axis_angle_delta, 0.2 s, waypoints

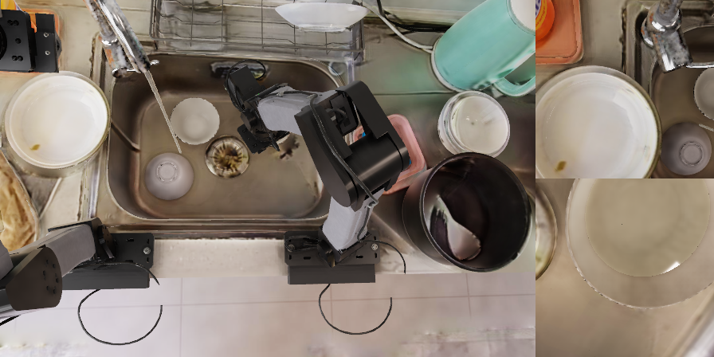R 260 -106 156, 13 -16 -98, 52 -83 21, 36. L 273 270 518, 44 0 -90, -1 -100 0, 92. Camera -5 5 1049, 18 -12 -98, -2 -99 12

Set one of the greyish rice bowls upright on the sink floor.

right position: 0.8 1.6 -1.6; rotation: -0.82 -0.39 -0.42 6.7; gripper: 3.6
left position: 0.0 0.0 0.0
